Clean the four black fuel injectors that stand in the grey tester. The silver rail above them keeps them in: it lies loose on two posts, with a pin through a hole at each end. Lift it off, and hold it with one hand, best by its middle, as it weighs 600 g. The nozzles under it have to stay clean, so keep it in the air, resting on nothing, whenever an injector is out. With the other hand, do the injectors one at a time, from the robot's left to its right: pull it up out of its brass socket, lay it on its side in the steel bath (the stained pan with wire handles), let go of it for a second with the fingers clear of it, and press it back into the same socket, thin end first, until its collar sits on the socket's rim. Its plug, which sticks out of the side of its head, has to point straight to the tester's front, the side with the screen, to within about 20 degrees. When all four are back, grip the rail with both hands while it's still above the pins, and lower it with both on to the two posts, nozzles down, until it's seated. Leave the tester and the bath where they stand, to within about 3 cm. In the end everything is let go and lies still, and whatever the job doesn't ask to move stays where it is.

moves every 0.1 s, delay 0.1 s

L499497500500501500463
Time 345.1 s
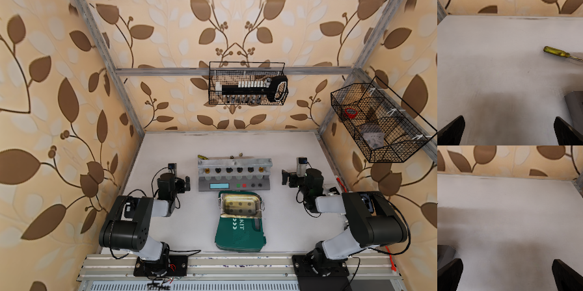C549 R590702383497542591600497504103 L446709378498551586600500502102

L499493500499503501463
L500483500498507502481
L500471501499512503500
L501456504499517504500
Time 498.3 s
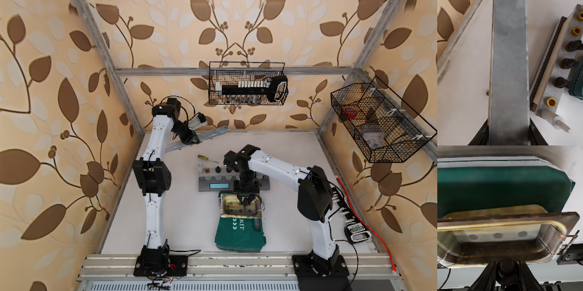C549 R528699337502595470600495492026 L474670405552582522541498409037

R494518505502497504490
R492514505503497504490
R492513503503497504490
R493513502502496503490
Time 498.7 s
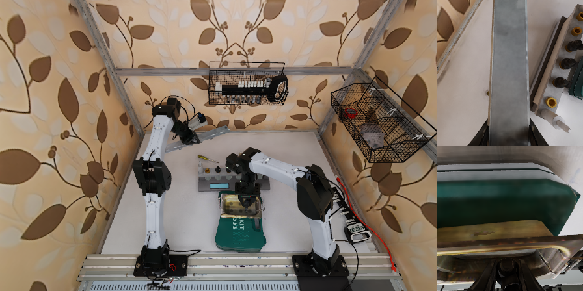C549 R528704338501596471600496492026 L474670405552582522541498409037

R493512501502496503490
R493510501502496503490
R493510498501496502490
R493509496501496502490
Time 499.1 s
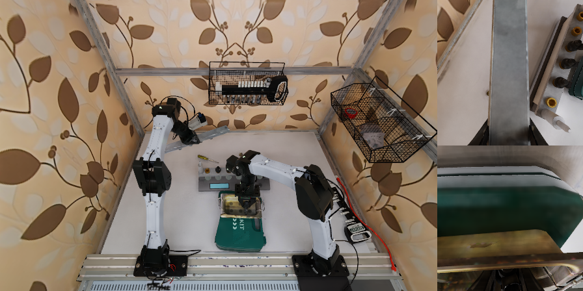C549 R528706338501596471600497492026 L474670405552582522541498409037

R492507497501496502490
R493506498501497502490
R493504500502497502490
R493504500502497502490
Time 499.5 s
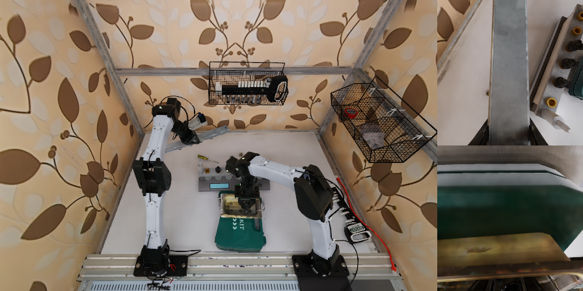C549 R528707337501596471600496493026 L474670405552582522541498409037

R493504500502497502490
R493504500502497502490
R493503500502497502490
R494503500501497502490
R494503500501498503490
R493503500501498503515
R493502500501498502515
R494501500501498502514
R496498500
R500490502
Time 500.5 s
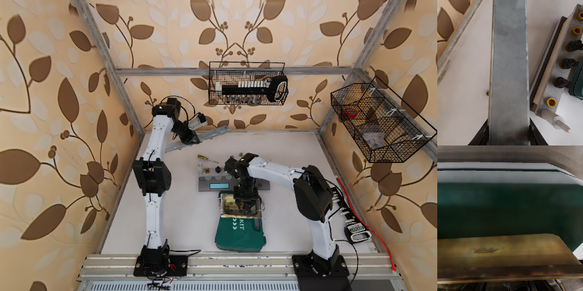C549 R526708336500596472600498494040 L474670405552582522541498409037

R501483504
R501469502
R501458500
R503459496
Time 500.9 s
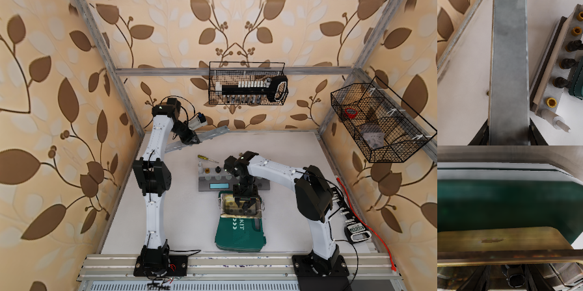C549 R525703337499596473600499495040 L474670405552582522541498409037

R505463492
R506473492
R505479494
R504482497
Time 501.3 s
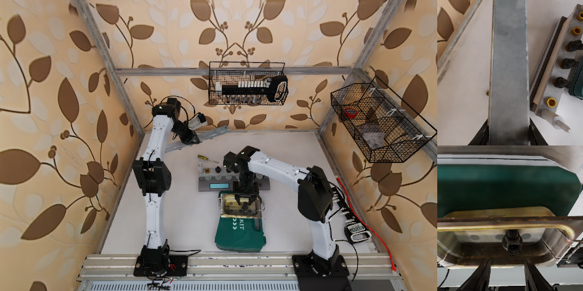C549 R526698336501596471600497495040 L474670405552582522541498409037

R503484499
R502484500
R501484500
R501486500
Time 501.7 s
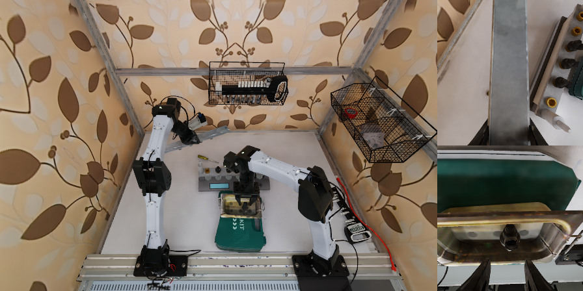C549 R526696336501596471600497495040 L474670405552582522541498409037

R501491500
R501497500
hold
R500502501
